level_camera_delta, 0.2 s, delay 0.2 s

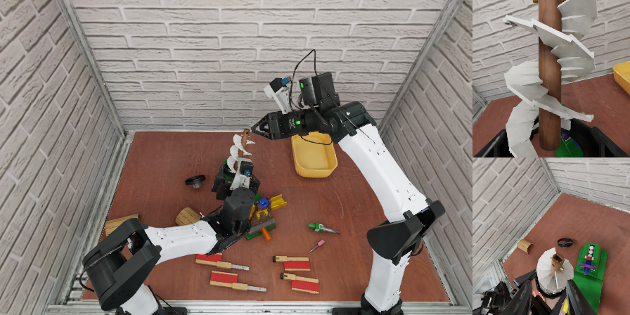R 66 519 528, -77 53 36, 62 46 64, 38. L -1 668 492, -5 11 99, 96 28 2, 79. Camera 901, 0 77 63, 100 0 0

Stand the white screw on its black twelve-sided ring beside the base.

R500500500500500500498 L497488498504501496458
